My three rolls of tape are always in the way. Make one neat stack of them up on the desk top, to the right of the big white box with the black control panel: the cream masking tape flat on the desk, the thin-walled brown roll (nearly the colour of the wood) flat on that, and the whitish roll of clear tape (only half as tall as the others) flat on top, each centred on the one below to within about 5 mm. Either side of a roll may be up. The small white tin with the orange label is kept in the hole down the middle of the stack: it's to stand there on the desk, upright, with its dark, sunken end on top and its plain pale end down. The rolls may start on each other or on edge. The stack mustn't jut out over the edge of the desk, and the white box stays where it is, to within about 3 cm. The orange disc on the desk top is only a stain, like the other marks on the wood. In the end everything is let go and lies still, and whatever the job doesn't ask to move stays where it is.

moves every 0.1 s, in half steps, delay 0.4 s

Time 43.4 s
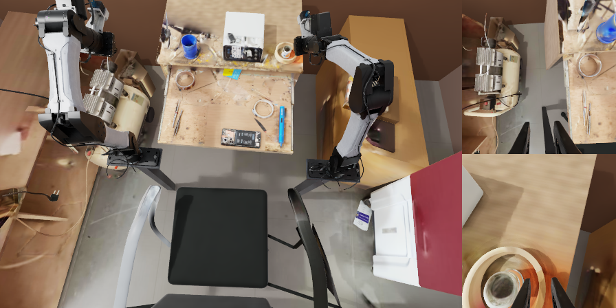C572 R574716441481573566596501527023 L404676399505589546599501488026

R505424475506500501500 L547520536516518496500
R506422451500500500500 L552534532512520497500
R506424433494500497500 L552534530511520495500
R505440429489500495500 L544526529511516495500
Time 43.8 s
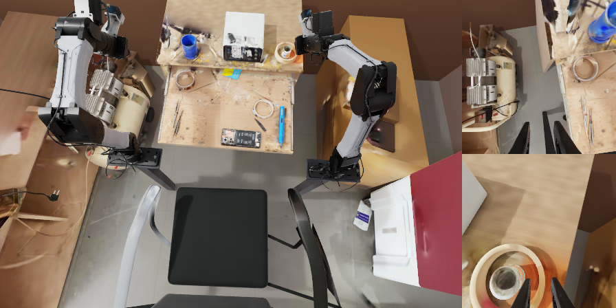C572 R574713440481573566596501527023 L410684403509588547598501479026

R506462419481500494500 L546528526511518495500
R507474410475500493500 L549532524509518495500
R508480420477500493500 L545530519507518495500
R510480418477500491500 L549536518507518495500
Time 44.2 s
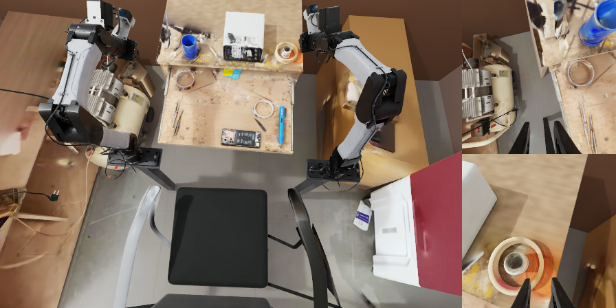C572 R575702433481572567596501526023 L417690407513586549596501472026

R512478418477500491500 L555542519509520495500
R507488443481500492500 L567554516509524495500
R504496469487500496500 L574558513509526495500
R501506492492500497500 L576556511511528493500
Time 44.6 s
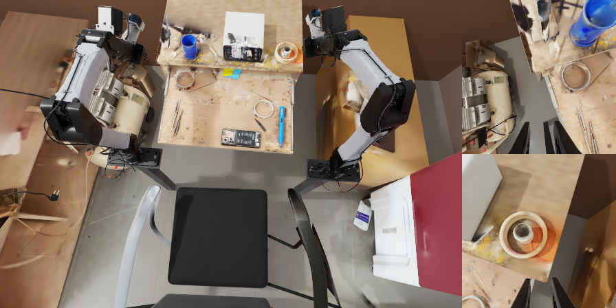C572 R577699421483580558596501527023 L422696409518585550594501465026

R498504500 L560536513513522492500
R496500502 L558536509513520492500
R497500504 L563540504513522492500
R497500504 L572554495511526493500
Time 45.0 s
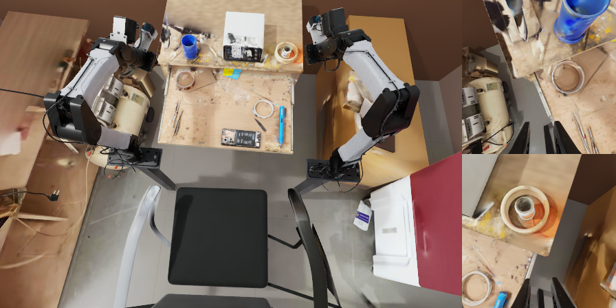C572 R578700413486586550596500527023 L430705409523584549590501456026

R497500504 L558542497509520493500
R497500504 L556538497509520493500
R497498504 L556534499511520493500
R497494504 L558540493509520493500
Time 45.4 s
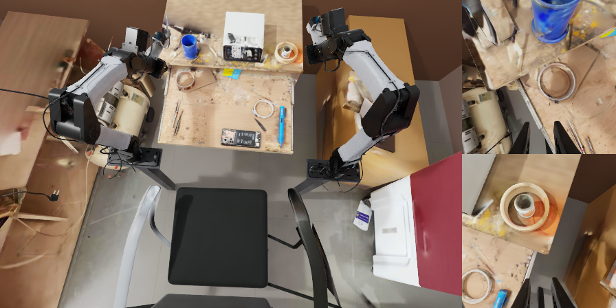C572 R578700412486586549596500527023 L438713408529582549585501447026

R497492504 L549540492507518493500
R498496502 L542530499507514493500
L537522503507512493500
L533518504505510495500
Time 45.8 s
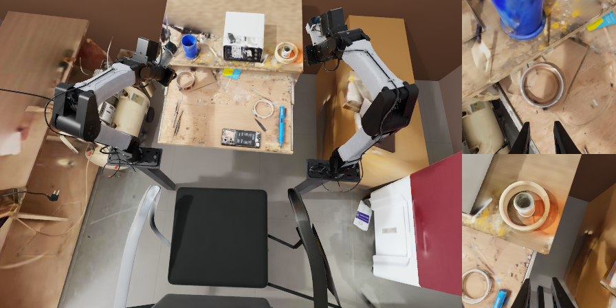C572 R578701412486587548596500527023 L446721406534581547580501440026

L526516501503510496500
L524516499501508496500
L522516499502508498500
L522520495500508498500
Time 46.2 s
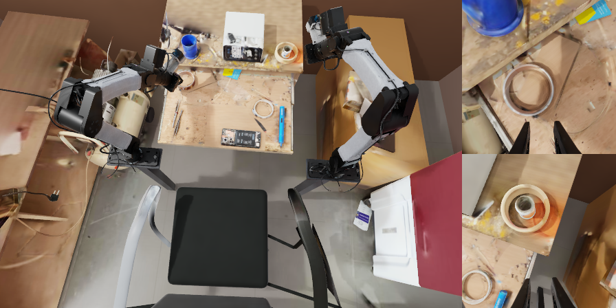C572 R577700413486586548596500527023 L450727405537580547577501436026

L522520495500508498500
L518516496500508498500
L514510496502506498500
L512504497501506496500
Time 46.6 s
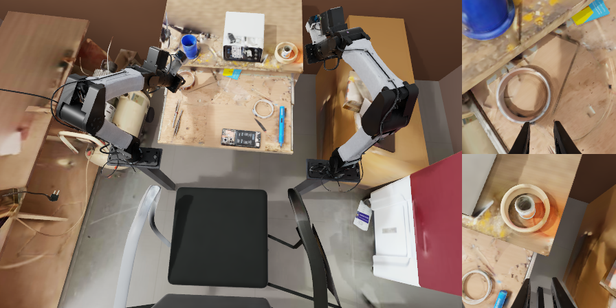C572 R577700413486586548596500527023 L452729405539580546575501434026

L512504497502506498500
L510502497500506498500
L509504495
L509504495
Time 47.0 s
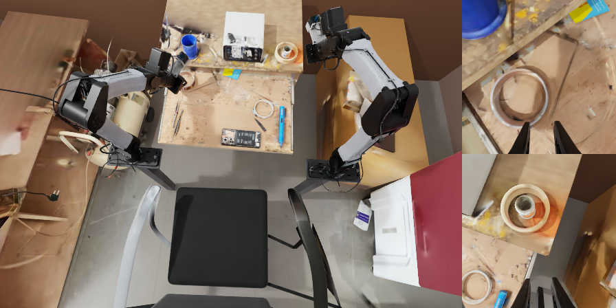C572 R577700413486586548596500527023 L453731405539580546575501434026

L508504497
L504502498
hold
hold
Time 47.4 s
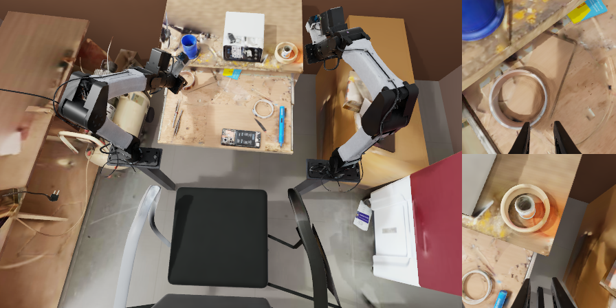C572 R577700413486586548596500527023 L454731405540579545574501433026

hold
L509520509
L518536518496500502500
L520536518
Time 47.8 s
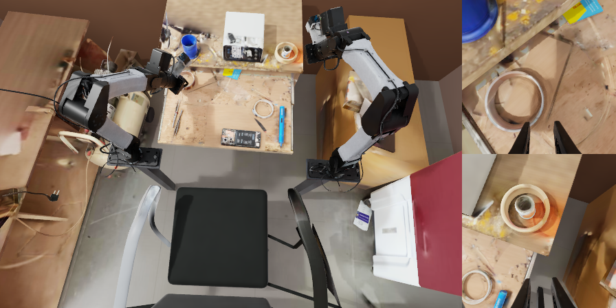C572 R577700413486586548596500527023 L455732405541579545573501431026

L519526522498500502500
L520506532
L521502538506498497500
L520504534
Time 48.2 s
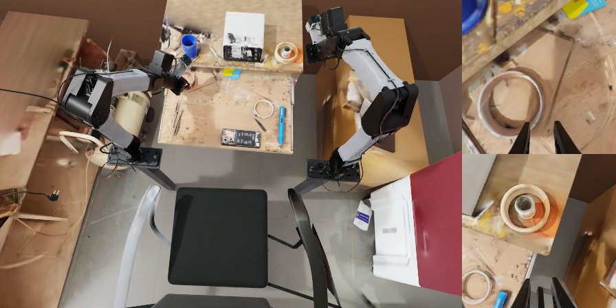C572 R577700413486586548596500527023 L456737405541581542572500431026

L516502528502496500500
L515500524
L511496521
L509498521
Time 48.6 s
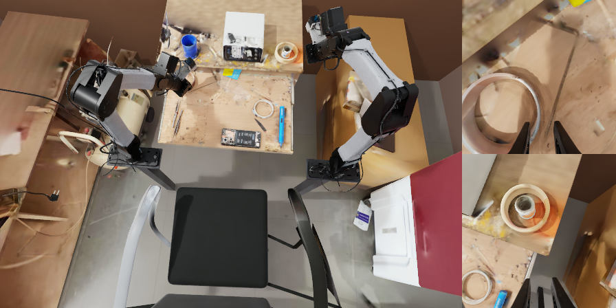C572 R577700413486586548596500527023 L458742406540582540571499430025

L509500521
L511504523502496502500
L508500519
L506496517
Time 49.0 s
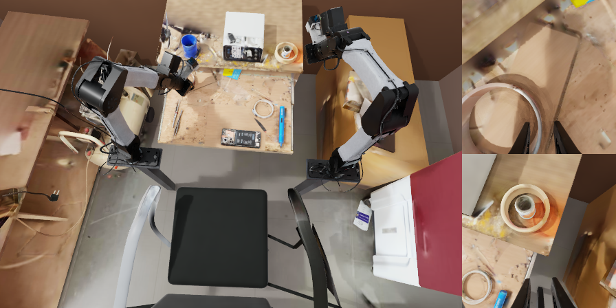C572 R577700413486586548596500527023 L460743408540583539571499429025

L502492514
L502492514
L502492514
L502492516
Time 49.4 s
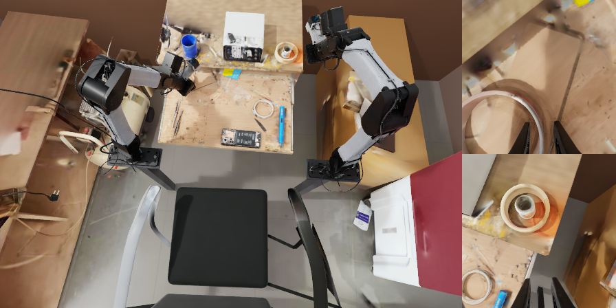C572 R577700413486587548596500527023 L461745409540583539571499429025

L502492514
L499496508
hold
hold
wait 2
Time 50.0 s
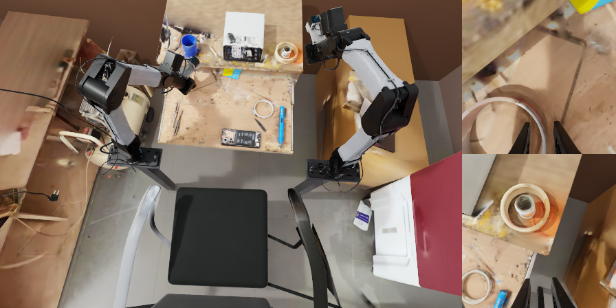C572 R577700413486587548596500527023 L461744410540582540571500430025

L500500498498500500474
L500500498498500500474
L500500500500500500491
L500500500500500500493
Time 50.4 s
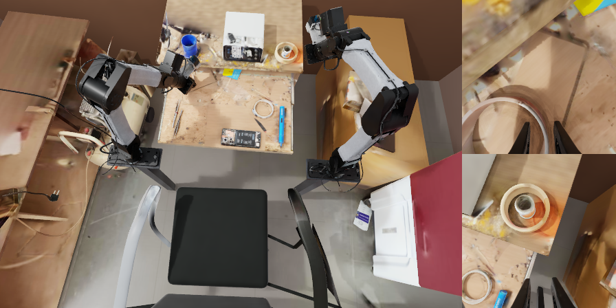C572 R577700413486587548596500527023 L461744411539582541572500431025

L500500500500500500493
L500500500500500500493
L502486504504500498493
L503472506507500495493
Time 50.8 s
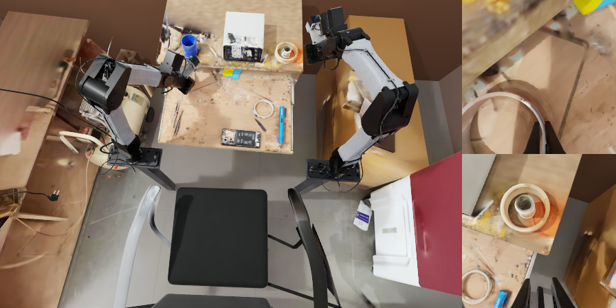C572 R577700413486587548596500527023 L461744411539583541572500431007

L504458503509500493493
L506444501511500493493
L531438488507504493493
L555444473501510494493
L551460475498508496493
L555474473496506499493
L557484473496504501493
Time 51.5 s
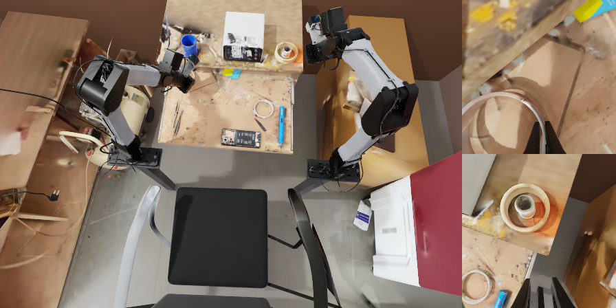C572 R577700413486587548596500527023 L462741411540581542572500431007

L572490467496504502493
L556496477
L550506478497500504493
L549510476497500506493
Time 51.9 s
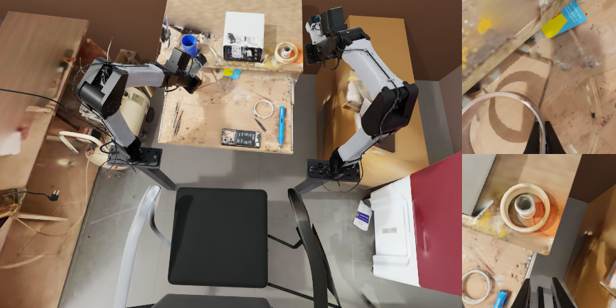C572 R577700413486587548596500527023 L470736407543581539568499427007

L565508474499502506493
L555504475
L554502477502500502493
L554500477504498499493
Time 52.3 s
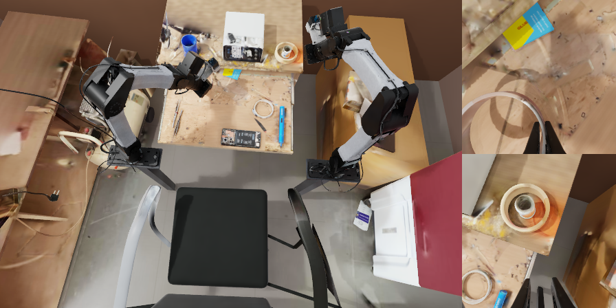C572 R577700413486587548596500527023 L482736401544583535565498424007

L558500481506500499493
L560502478505502495493
L551502490507502493493
L544502498507500493493
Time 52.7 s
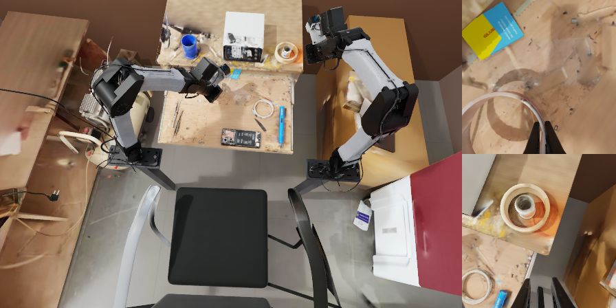C572 R577700413486587548596500527023 L492737395544584533562499421007

L537498503507500491493
L529500506505500493493
L521502509505498493493
L518508512503498496493
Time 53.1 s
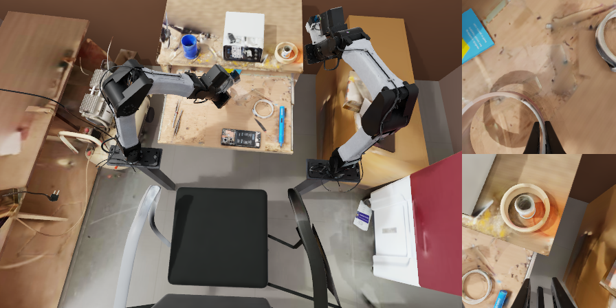C572 R577700413486587548596500527023 L501739390544584532559499419007

L515508510503500496493
L513502510503500496493
L513502508503500496493
L511504509
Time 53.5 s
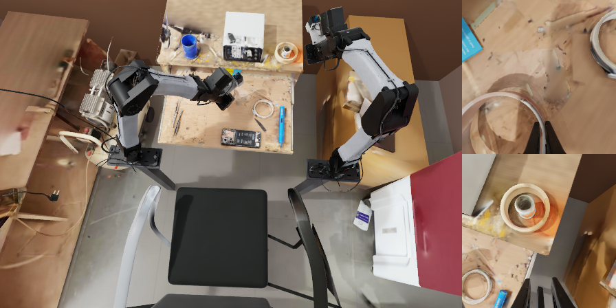C572 R577700413486587548596500527023 L504741389545583532558499419007

L511504509
L511500509
L509500507
L507500505
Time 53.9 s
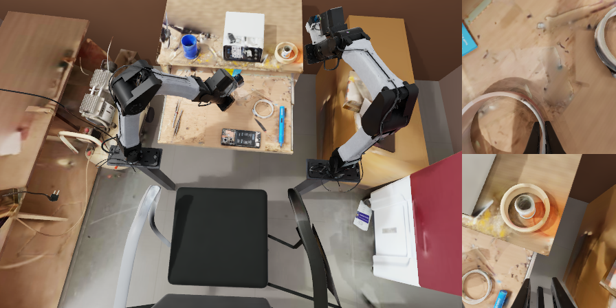C572 R577700413486587548596500527023 L504744390545584531559499419007

L507500505
L507500505
L504500503
L502502504
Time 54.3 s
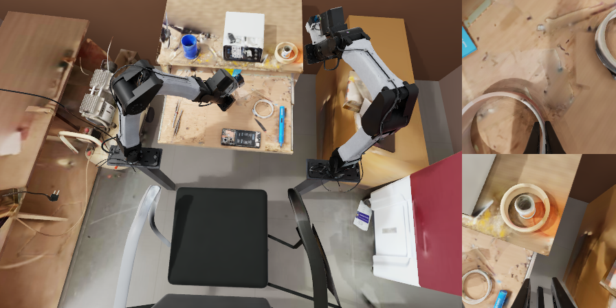C572 R577700413486587548596500527023 L505744390545583532559499419007

hold
hold
hold
hold
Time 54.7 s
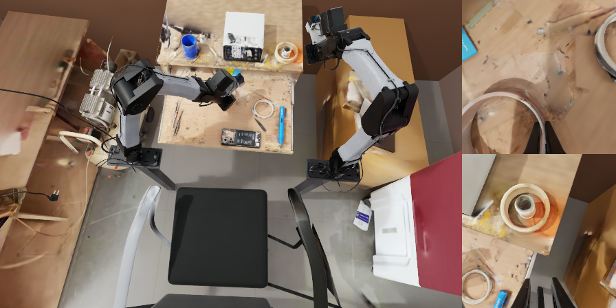C572 R577700413486587548596500527023 L505744391546582533559499419007

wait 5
L498502498500500502517
L498502498500500502517
L498502498500500502514
L500494500
L500492500
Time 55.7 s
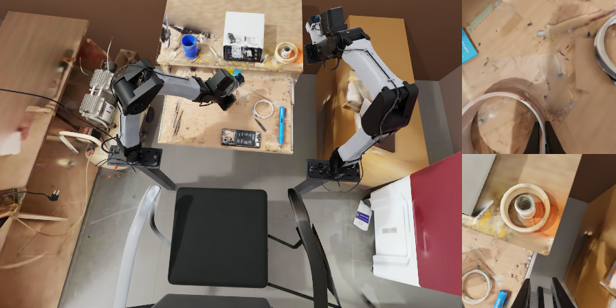C572 R577700413486587548596500527023 L506744391547582533559499419008

L500492500
L504472501503500496500
L507454505505500491500
L504440503507500489500
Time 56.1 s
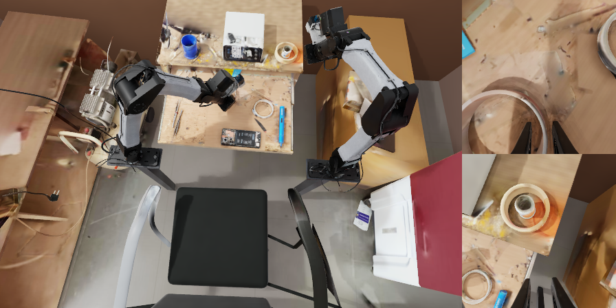C572 R577700413486587548596500527023 L505745391546583533559499419022

L502430500507500489500
R472508502500494500500 L494422501507498489500
R442516503500486500500 L486426500507498491500
R418524504500480500500 L471428512505494493500
R412528505500480500500 L457432524504492498500
R420520508504482499500 L449440531502490500500
R422512508506484501500 L441444542500486502500
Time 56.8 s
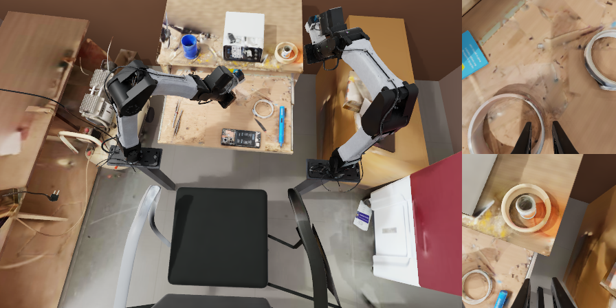C572 R576700413486587548596500528023 L506736391550579535559499419022

R424508508506484503500 L439442546500486502500
R422510506506484503500 L440434550500486500500
R443502509506490503500 L454440538502490498500
R440502508506490503500 L452440534502490498500
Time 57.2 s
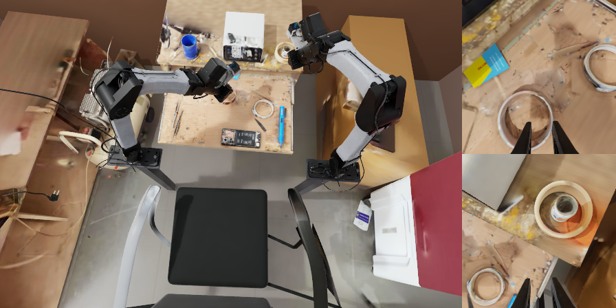C572 R563706412481588544592500539023 L502728393551577538561499421022

R434502504506488503500 L448442533500490500500
R424508502506486503500 L437436540500488500500
R438506502506490501500 L450440533502490500500
R440508502504490501500 L447442527502492500500
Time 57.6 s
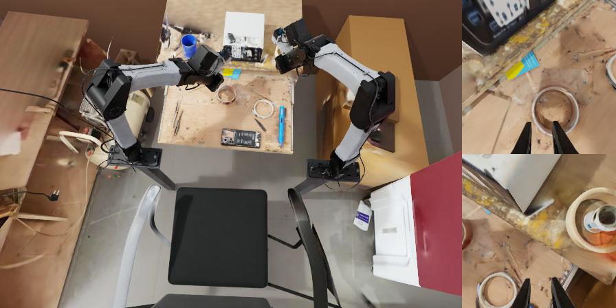C572 R551711410477588542588500548023 L492721402545578543569500427022

R440506502506490503500 L442444521500490500500
R427510499506488503500 L429440529500488500500
R441508497504490503500 L443444525500490498500
R441510495504490503500 L444442519500490498500
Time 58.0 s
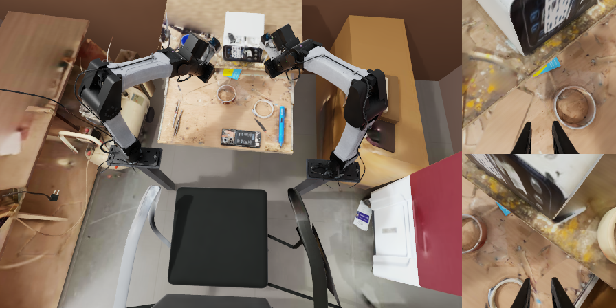C572 R542714409473588540584500555023 L484716408541579546574501432022

R439512496504490503500 L441444512500492498500
R429516493504488503500 L427442515498488500500
R439512494504490503500 L439446512500490500500
R443514495504492503500 L440446508500490498500
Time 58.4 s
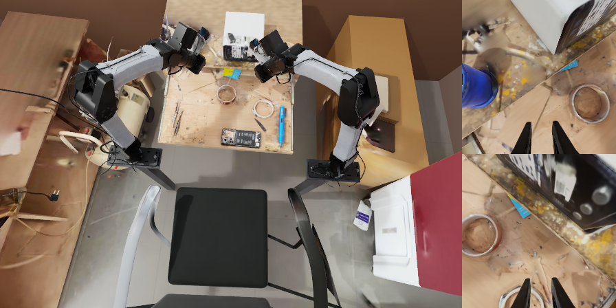C572 R531719406470588538579500561023 L474709413536580548579502438022

R447516497504492503500 L436448502500490500500
R439522496504490503500 L422444504498488500500
R449516496504492503500 L438446504500490498500
R456516502504494503500 L439446498500492498500
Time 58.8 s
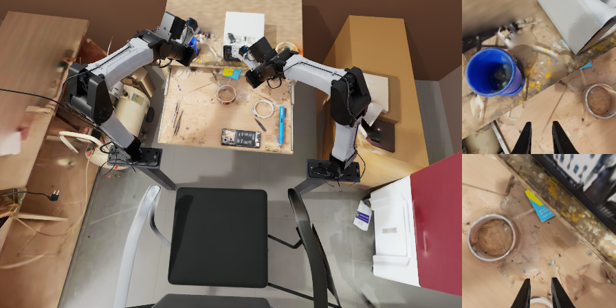C572 R522723403468588536575500566023 L464704416531581550583502444022

R461514509504496503500 L436450490498490498500
R459522513 L422446490498488500500
R465518510 L438452492500490498500
R477508509 L440450485500490498500
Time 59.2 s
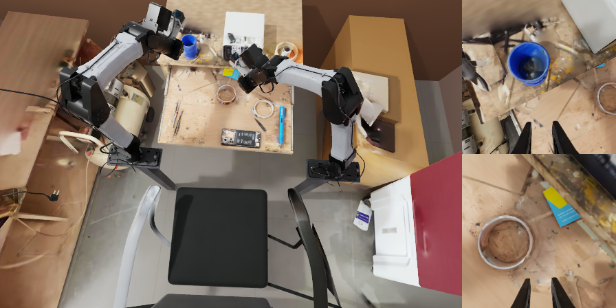C572 R515728400466588534571500570023 L454698419527582551587502451022

R485492510 L437452480498490498500
R490486513 L425448477498488498500
R492486513 L441454479500490498500
R491488511 L444454471498490498500
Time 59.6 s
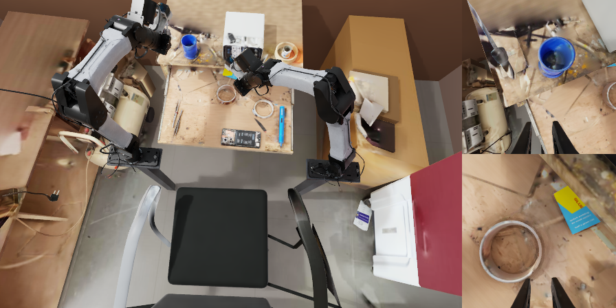C572 R511733400465588533570500572023 L443693419522583552591502458022

R493490509 L441456465498490498500
R497498504 L425450463496486499500
L442458469498490500500
R500504500 L447456462498490498500
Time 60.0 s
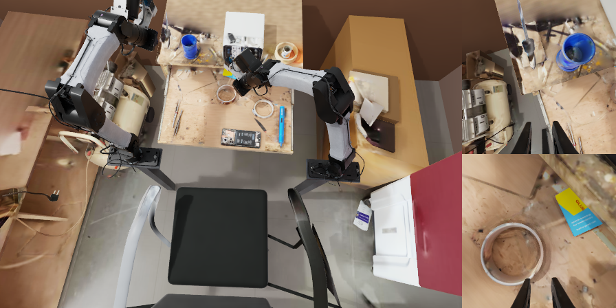C572 R510732401464587534570500572023 L432687417517584552594502465022

R500502498 L448462454496490499500
L433456446496486499500
L448460456498490498500
L453460449498490498500
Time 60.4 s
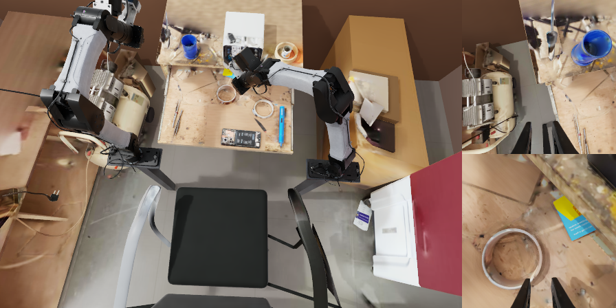C572 R509732402464586536570500571023 L422682415512585552596502473022

L457466445496490497500
L452466442496486497500
L463468450498490498500
L476470453498494498500
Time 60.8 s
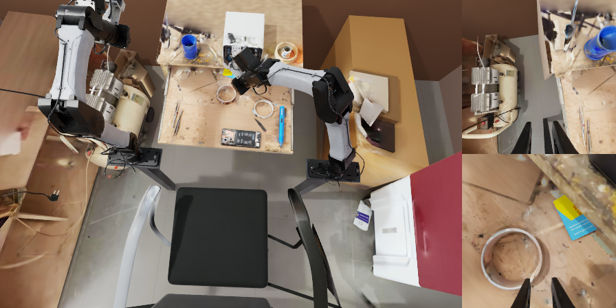C572 R509732402464586536570500571023 L412677409507586551598503481022

L481476458498496496500
L481480460498494496500
L485480464
L490480467502496498500
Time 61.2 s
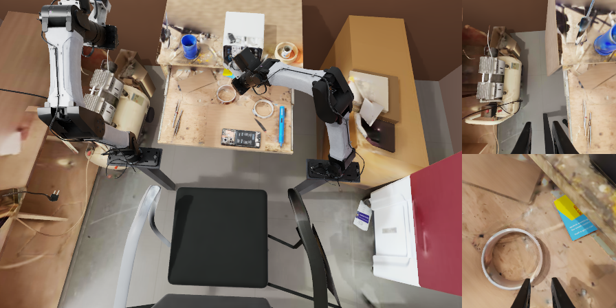C572 R509732402464586535570500571023 L405673403503587550599502489022

L492480471
L495482476
L498490486499500496500
L501496494
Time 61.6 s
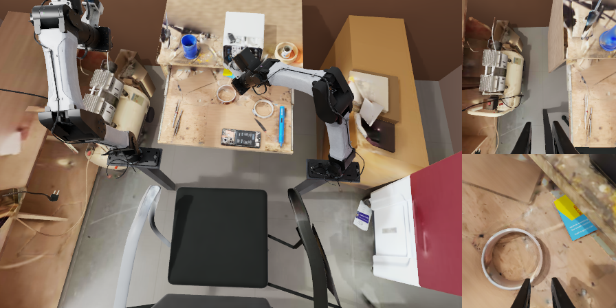C572 R509732402464586535570500571023 L401672399502588548600502493022

L502502498498502496500
hold
hold
hold
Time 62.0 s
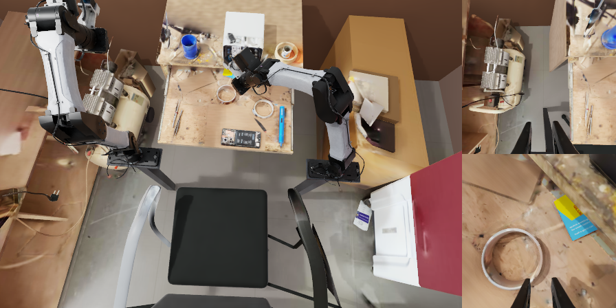C572 R509732402464586535570500571023 L400670397501588548600502495022

L502498498
L502498498
L504498498
L502496500
